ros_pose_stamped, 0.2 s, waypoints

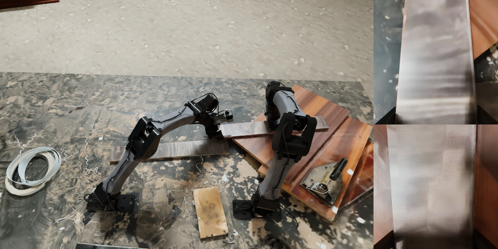R 383 -440 66, -8 -40 -91, -99 -10 13, 79. L 351 -168 46, -5 -65 -76, -98 -11 16, 79. Camera -116 -23 897, 51 2 -86, 4 -100 0
right_pose: {position: {x: 0.3835, y: -0.4398, z: 0.0662}, orientation: {x: 0.732, y: -0.648, z: 0.107, w: 0.181}}
right_gripper: {position: 0.0788}
left_pose: {position: {x: 0.3514, y: -0.1677, z: 0.0465}, orientation: {x: 0.717, y: -0.604, z: 0.201, w: 0.283}}
left_gripper: {position: 0.0789}

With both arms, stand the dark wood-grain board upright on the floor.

right_pose: {position: {x: 0.3815, y: -0.4363, z: 0.0858}, orientation: {x: 0.735, y: -0.652, z: 0.115, w: 0.145}}
right_gripper: {position: 0.0554}
left_pose: {position: {x: 0.3563, y: -0.1657, z: 0.0740}, orientation: {x: 0.715, y: -0.611, z: 0.231, w: 0.252}}
left_gripper: {position: 0.0557}
